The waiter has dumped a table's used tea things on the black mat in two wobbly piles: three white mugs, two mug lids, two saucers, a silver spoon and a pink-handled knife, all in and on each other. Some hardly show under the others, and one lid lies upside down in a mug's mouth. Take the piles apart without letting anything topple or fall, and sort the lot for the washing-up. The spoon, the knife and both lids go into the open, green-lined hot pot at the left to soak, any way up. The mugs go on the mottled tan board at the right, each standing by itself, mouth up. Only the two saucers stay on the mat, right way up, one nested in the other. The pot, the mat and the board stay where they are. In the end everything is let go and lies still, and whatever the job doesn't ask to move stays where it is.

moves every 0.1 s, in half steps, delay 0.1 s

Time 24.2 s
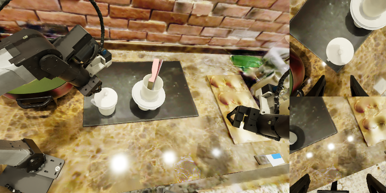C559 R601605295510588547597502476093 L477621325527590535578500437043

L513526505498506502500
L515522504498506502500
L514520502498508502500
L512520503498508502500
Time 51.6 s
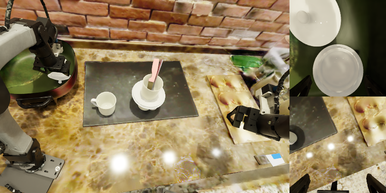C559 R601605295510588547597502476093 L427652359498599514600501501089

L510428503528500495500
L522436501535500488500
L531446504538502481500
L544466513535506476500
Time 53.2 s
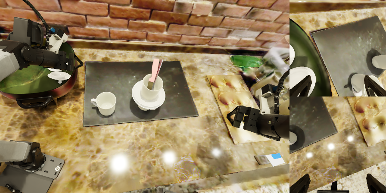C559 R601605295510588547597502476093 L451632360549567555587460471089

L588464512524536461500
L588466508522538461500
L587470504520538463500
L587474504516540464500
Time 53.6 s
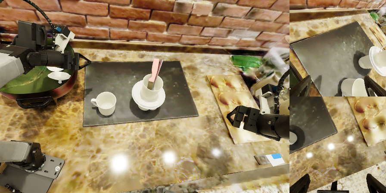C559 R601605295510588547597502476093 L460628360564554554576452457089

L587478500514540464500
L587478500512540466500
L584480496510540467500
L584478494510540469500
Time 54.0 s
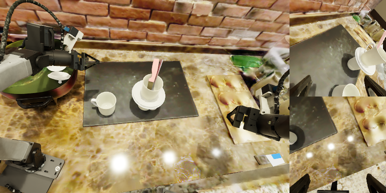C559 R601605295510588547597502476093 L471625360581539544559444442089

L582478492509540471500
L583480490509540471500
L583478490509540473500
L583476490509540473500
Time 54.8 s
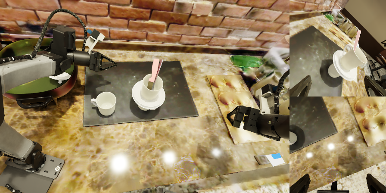C559 R601605295510588547597502476093 L493622358597519518526436428089

L587476488508538479500
L587480488506536481500
L581484486506532483500
L569488486504528485500
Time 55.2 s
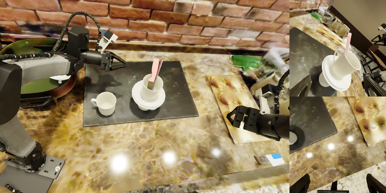C559 R601605295510588547597502476093 L505620357599511504510435424089

L557490487505522487500
L547492490505518489500
L543494491505516491500
L539496491503516494500
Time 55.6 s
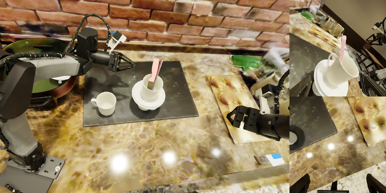C559 R601605295510588547597502476093 L511619356600507497503436424089

L535500492503514494500
L533502492501514494500
L531504492502514496500
L533504492502514496500
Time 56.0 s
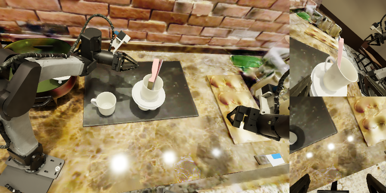C559 R601605295510588547597502476093 L514618355600506495500436424089

L527504493504512496500
L523506493502510496500
L517508494502510498500
L515508494502508498500
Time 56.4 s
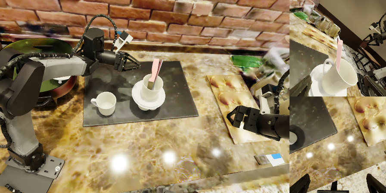C559 R601605295510588547597502476093 L516618355600505493498436424089

L515508494502508498500
L515510494502508498500
L513508494502508498500
L508504497502506498500
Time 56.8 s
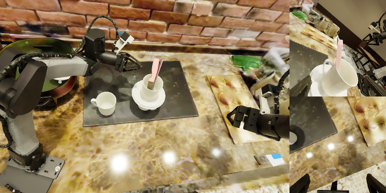C559 R601605295510588547597502476093 L517619355599504491495436424089

hold
L500496500
hold
hold
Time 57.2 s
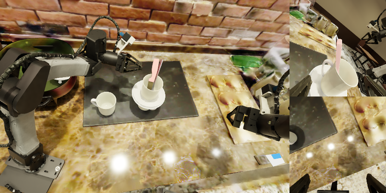C559 R601605295510588547597502476093 L518619354599503489493437423089

hold
hold
L522500497504502500460
L542498495508504497460
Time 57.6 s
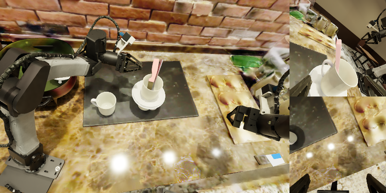C559 R601605295510588547597502476093 L518618354599503489493437423071

L541498493508504497466
L542500495506502499486
L534500500506498499493
L533500504506496499500
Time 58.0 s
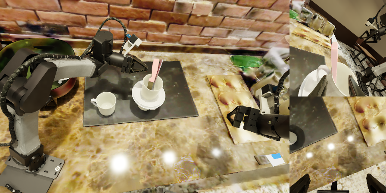C559 R601605295510588547597502476093 L524618352599502484488439422037

L530506502
L527508503
L521506506
L519504508
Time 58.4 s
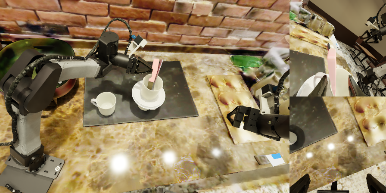C559 R601605295510588547597502476093 L529618351599502483487440421037

L519506506502496500500
L521508506
L517508504
L511504507
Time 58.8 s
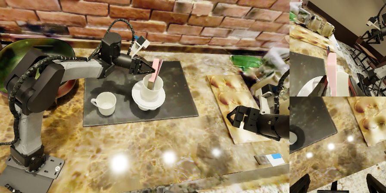C559 R601605295510588547597502476093 L532618350598502483487440421037

L505500507
L501502510
L501504508
L501504508
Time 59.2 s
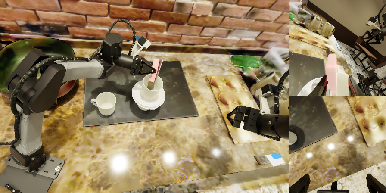C559 R601605295510588547597502476093 L532618351599502483487441420037

L501504506
L500504504
hold
hold
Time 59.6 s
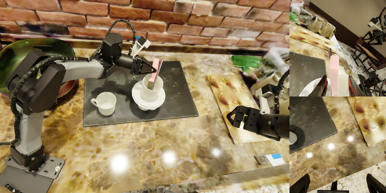C559 R601605295510588547597502476093 L533618351599502485489441420037

hold
hold
L500502502500500500464
L500504504500500500464
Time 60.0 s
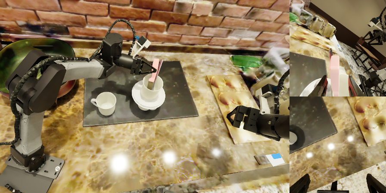C559 R601605295510588547597502476093 L533618352599502485489441420026

L500502504500500500485
L500502502500500500491
L500502502500500500491
L500502502500500500491
R482508502500498500500 L499492508
R464514506502496500500 L499480512
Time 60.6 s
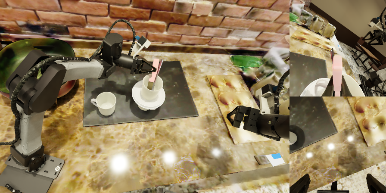C559 R601605295510588547597502476093 L533618352599502485489441420010

R445522509504492500500 L496462521
R437522510508490499500 L495448523
R439518511512492499500 L493438527
R441518513514492498500 L489438529
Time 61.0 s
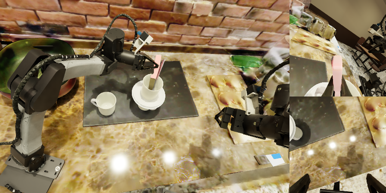C559 R590609296504588548599504484093 L534612355599501485489443419010

R444518517514492498500 L487442530
R446518519512494499500 L487448528495502505491
R446516520512494499500 L487454526493504505491
R448516520512494501500 L487456524493504505491
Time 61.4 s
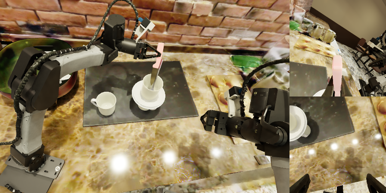C559 R580613297500586551600504492093 L534603359599500486489444418010

R448516518514494500500 L486458522493504505491
R448516518514494500500 L486460520493502505491
R446514519514494498500 L472460521489498505491
R446514520514494498500 L456462523485494506491
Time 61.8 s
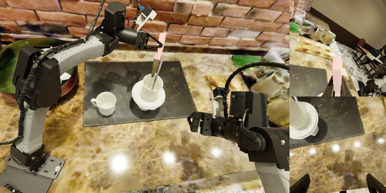C559 R569618299495584553600505500093 L533594364599501486489443419010

R452512520514496500500 L431472528481488508491
R460512519514498500500 L413474530477482511491
R464508518514500500500 L404468523477480509491
R464506518514498500500 L399460512481476508491
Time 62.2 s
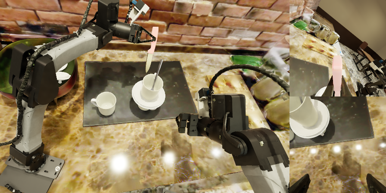C559 R561622300492583555600505506093 L523596372600506495500434425010

R462506517514498500500 L400458506483474508491
R462508517512498501500 L400464506485472508491
R473504513510500501500 L426472503489480505491
R474504515510498501500 L426486505489480505491
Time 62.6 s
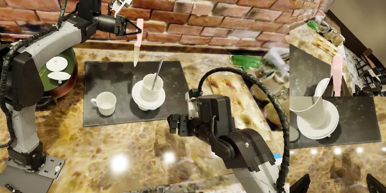C559 R554624301489581558599505511093 L509592376599510508512429431010

R470508516510498499500 L422492505489478507491
R459514515510494499500 L408496505487472508491
R470512516508498499500 L422484501493478507491
R470516518508498499500 L421480497495478507491
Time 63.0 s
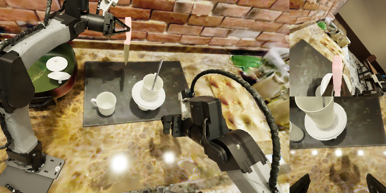C559 R548625302486579559599505515093 L498596380597515519524424439010

R466516520508498499500 L421484497497476506491
R456520517508496499500 L409494499493474509491
R468516516508498501500 L423490497495478507491
R468514518510498501500 L423492495497478508491
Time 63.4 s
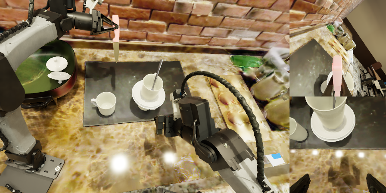C559 R543627303484578560598505519093 L488597382594519528532424444010

R466514518510498501500 L422500491495478509491
R456516519510494501500 L410504490493474511491
R466514516508496499500 L426496491497478508491
R468514518508498499500 L426498489497478510491
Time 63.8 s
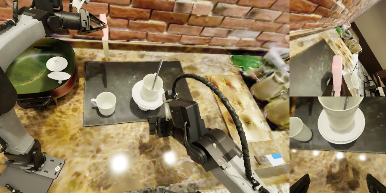C559 R537630304481577561597505524093 L475600385588526540544423453010

R464512516510498501500 L426504485495478511491
R458518517510496501500 L414510484493476513491
R467516514508498499500 L428504484495480511491
R468514516508498501500 L427504482495480511491
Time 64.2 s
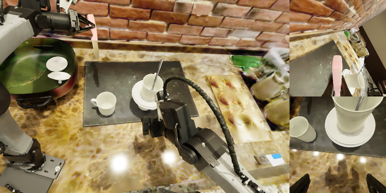C559 R531633305479576562596505528093 L463603386581533549553425462010

R466512516508498501500 L427510478493480513491
R460516517508496501500 L417516478491476513491
R469516514508498499500 L429508480495480511491
R469516514508498501500 L433510476493482513491
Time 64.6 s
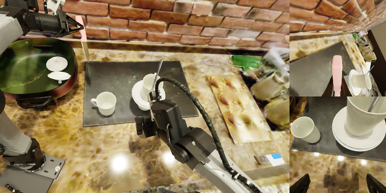C559 R526634306476574562595504531093 L452608386573540556562427472010

R465514514508496501500 L432512474493482513491
R457516515508494501500 L420518471492480515491
R467514514508496499500 L432510472493482513491
R467512514508496499500 L434514470491482513491
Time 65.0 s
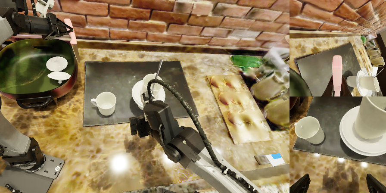C559 R520637307473573563594504535093 L441613386564547561569430482010

R467512514510496501500 L435518465489484513491
R459516513510496501500 L423524463486482516491
R467514512508496499500 L438516467489484511491
R467514512508496499500 L441520463487484512491
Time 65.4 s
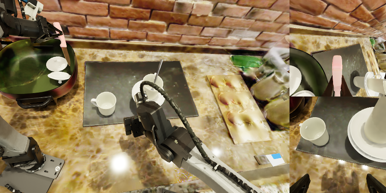C559 R516638307471572563593504538093 L432617384556554562574434491010

R467514514508496499500 L441526461483486512491
R459514515510494501500 L428532456482482514491
R467510514510496499500 L441522463485486512491
R467508514510496501500 L445530462481486512491
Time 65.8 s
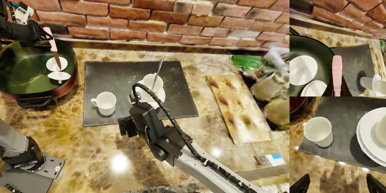C559 R510642308469571563591504541093 L420623381546564562579439504010

R465508514510494501500 L447538458477488511491
R460512517510492501500 L436548455473484511491
R456516517510492499500 L432560454467482510491
R454516520510492501500 L436570453463482508491
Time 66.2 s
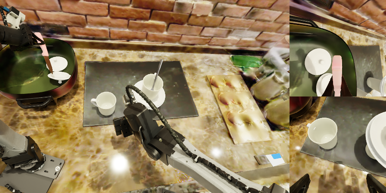C559 R506644309467570563590503544093 L411630377537573558582446516010

R456508519512492501500 L448564456464486506491
R456504523512492503500 L459566457462484502491
R452502524515492504500 L465568460460484501491
R458498523513492505500 L474554467466486500491
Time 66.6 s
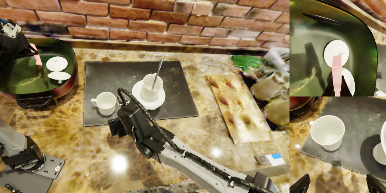C559 R502648311465570563588502547093 L405640373531582548583452529010

R461496525513492505500 L485556472468482498491
R465492524511494505500 L495552472469482496491
R465492526511494505500 L501550476471480493491
R468492522509494505500 L505546475473484493491
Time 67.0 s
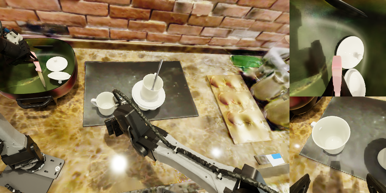C559 R498651313464569563587500550093 L401651371528589536581458542010

R472492519509494505500 L507542477479486492491
R474490517509496505500 L512536478483490494491
R474490517509496505500 L514532480487492493491
R476490517507496505500 L514530484489494495491
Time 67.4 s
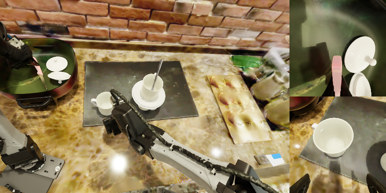C559 R496652314463568563586500551093 L401657370527591531578460548010

R478490515507496505500 L512526486491494495491
R478488515507496505500 L512524486493494495491
R480490515507498505500 L512522486493494495491
R480490515507498505500 L512524486491496495491
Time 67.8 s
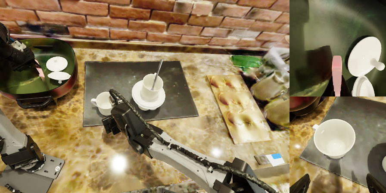C559 R495653315462567563586500552093 L402660370527591531577460549010

R482490514506498503500 L511516487493496495491
R483488512506498503500 L511512487493496495491
R483488512506498503500 L510508485494496497491
R485488510506498503500 L510508485494496497491
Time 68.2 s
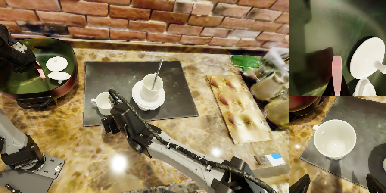C559 R495653315462567563586500552093 L402661370527591530577460550010

R485488510504498504500 L510508485494498497491
R487490510 L511508487494498497491
R491492505 L509506487496498496491
R494498501 L509506487
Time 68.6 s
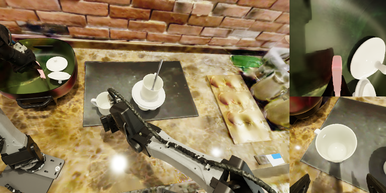C559 R493651317460565565585500552093 L402662369528591530576460551010

L509504489
L505500493
L502496496
L500494496
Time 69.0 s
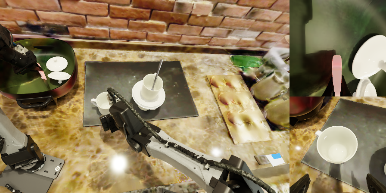C559 R493651316460565565585500552093 L403663368529592528575460552010

L500494496
L500496498
L500494500
L498494500
L498494500
L498494502
L498496502
L498496502
L500496502
L498496502
L500496502
L500496502
L500496502
L500496502
R492510515
R481520530
R473530545
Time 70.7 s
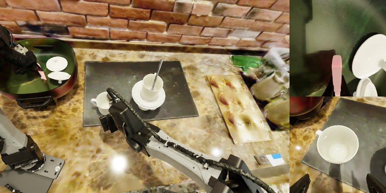C559 R492653317460566564585500553093 L403663368528592529576460552010

R472530552
R474524551504500504500
R480516549507500505500
R483508544507500505500
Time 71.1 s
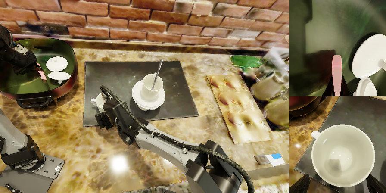C559 R487661323461568562585500553093 L403663368528592529576460552010

R488498532507500505500
R489496529507502505500
R491496527507502505500
R491500527504502504500
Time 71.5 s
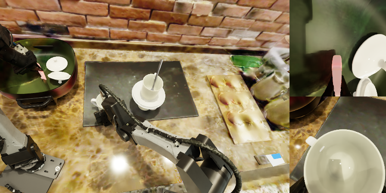C559 R485663326460566563584500553093 L403663368528592529576460552010

R495504527
R493502525
R495502525
R495502523
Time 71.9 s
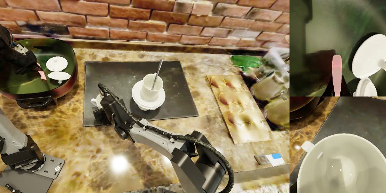C559 R484665328460566563585500553093 L403663368528592529576460552010

R498498518
R500494516
R500492514
R500492514
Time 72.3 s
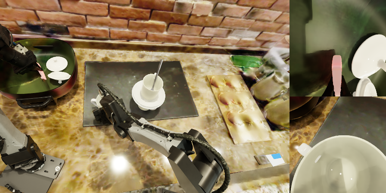C559 R483665329460566563585500553093 L403662368528591529576460552010

R502492514
R501492512
R501494510
R501496508
R500498504
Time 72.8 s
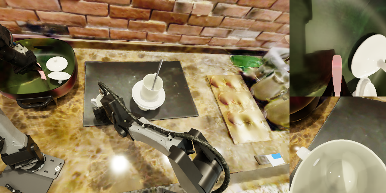C559 R483665330460565564585501553093 L403662368528591529576460552010

hold
hold
hold
R500502498500500500460
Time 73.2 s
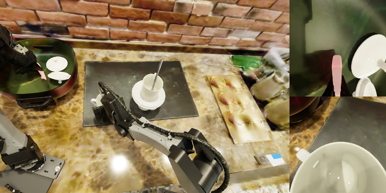C559 R483664331460565564585500553093 L403662368529591529576460552010

R500502498500500500460
R500502496500498500460
R502502500500500500460
R502502498500500500460
